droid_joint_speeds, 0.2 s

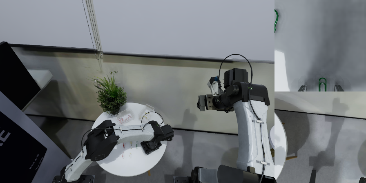R joints -12 76 98 -84 -6 -11, 270 -352 312, 49 -1 -87, 0 -100 1, 92. L joints -68 131 102 -63 -4 -97, 174 -85 14, 6 5 -100, 48 -88 -1, 32. Camera -123 -11 806, 70 0 -72, 1 -100 1

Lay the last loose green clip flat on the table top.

[0.00, 0.00, 0.00, 0.00, 0.00, 0.00, 0.00, 0.00, 0.00, 0.00, 0.00, 0.00, 0.00, 0.65]
